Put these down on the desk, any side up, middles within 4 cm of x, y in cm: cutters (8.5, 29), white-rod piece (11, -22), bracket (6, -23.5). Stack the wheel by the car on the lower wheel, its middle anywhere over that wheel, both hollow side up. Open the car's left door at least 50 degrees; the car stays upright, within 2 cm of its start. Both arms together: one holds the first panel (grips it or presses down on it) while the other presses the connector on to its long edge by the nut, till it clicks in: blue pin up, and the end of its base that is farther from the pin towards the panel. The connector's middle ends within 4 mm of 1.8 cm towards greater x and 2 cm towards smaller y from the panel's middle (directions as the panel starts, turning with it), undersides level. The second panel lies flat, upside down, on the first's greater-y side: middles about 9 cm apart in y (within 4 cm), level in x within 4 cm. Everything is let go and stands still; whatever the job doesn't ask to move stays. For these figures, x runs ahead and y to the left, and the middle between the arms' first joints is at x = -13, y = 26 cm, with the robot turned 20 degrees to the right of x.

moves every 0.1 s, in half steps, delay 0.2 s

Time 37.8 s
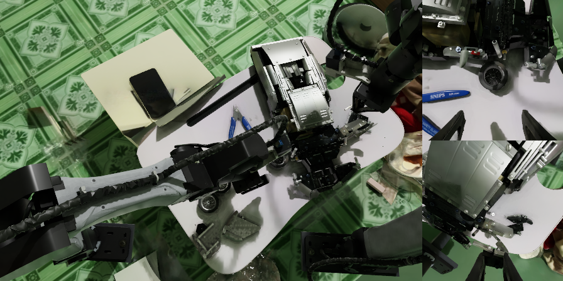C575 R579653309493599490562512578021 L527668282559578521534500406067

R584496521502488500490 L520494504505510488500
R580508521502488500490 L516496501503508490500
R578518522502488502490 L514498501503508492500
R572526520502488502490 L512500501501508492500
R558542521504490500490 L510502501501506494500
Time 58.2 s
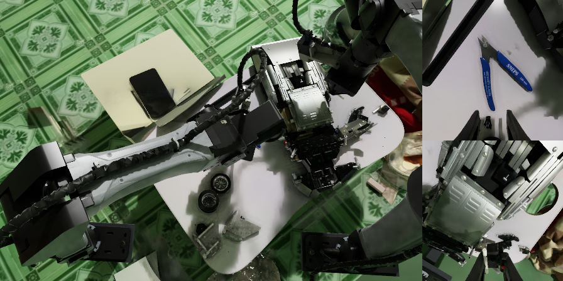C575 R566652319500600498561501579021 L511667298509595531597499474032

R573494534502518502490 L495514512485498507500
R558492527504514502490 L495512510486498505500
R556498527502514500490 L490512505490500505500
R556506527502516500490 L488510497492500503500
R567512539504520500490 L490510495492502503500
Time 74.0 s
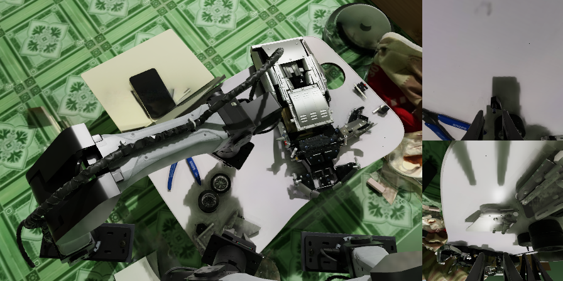C575 R511669243520588542409501541022 L506675287499600498584499445023

L496522494
L496516494
L496512494
L493512493
L493512493
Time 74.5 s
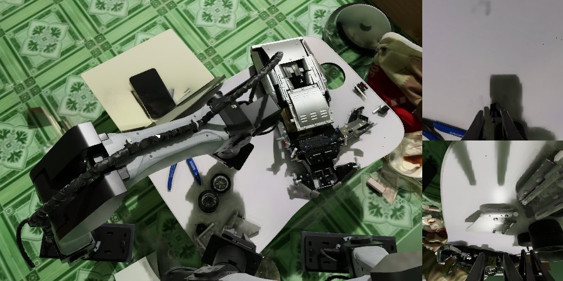C575 R511669243520588542409501541022 L506677288500600498584499445023

L493510493
L498506496500500502477
L500502498500500502478
L502500498500500500494
hold
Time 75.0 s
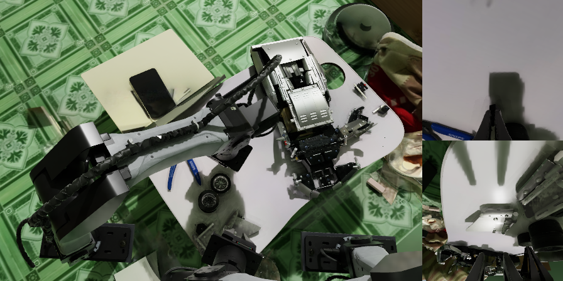C575 R511669243520588542409501541022 L505678287499600497584500445005

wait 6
R500520498 L500472498
R500540498 L500444496500498500497
R498550498 L514428475500492500497
R492552497 L527420460502486498497
R488540497 L528424452502486498497
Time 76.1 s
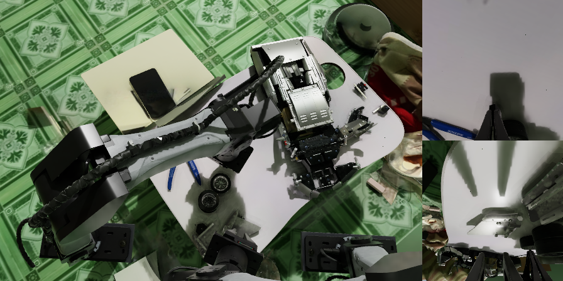C575 R513673243522588542409503541022 L506676285497600497584501446005

R486532497499502506500 L529448443502482498497
R486526497499502506500 L529468441502480498497
R488526499 L531484441504478496497
R492526501 L533494443504478496497
R494524500 L530502451504478496497
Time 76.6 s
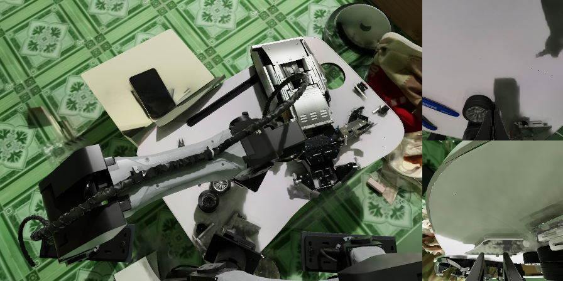C575 R512678242521588542409502541022 L514671272497600497587501451005

R492524501 L525510462502480496497
R494524500 L520512474502482498497
R492524501 L512516481502486500497
R492524501 L507516485502488500497
R492524501 L505512488502492498497
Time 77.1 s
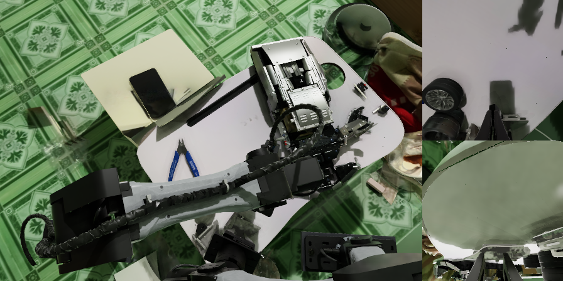C575 R512679243521588542409502541022 L518673263498600497591501458005

R492524501 L501512492502494500497
R492524501 L500510496
R492524501 L500510498
R492524501 L496512498
R492524501 L494514497
